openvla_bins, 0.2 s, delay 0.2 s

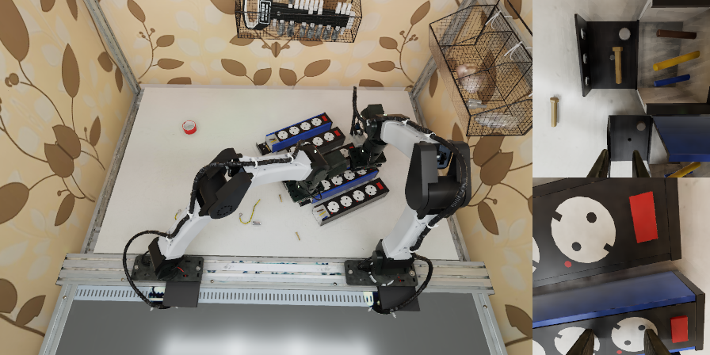R 308 -32 969, -2 42 91, 98 -18 10, 40. L 112 56 946, -3 34 94, 92 -36 17, 20. Camera 884, 0 -50 -87

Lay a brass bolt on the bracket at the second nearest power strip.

128 128 128 128 128 128 107 115 131 133 123 132 136 57
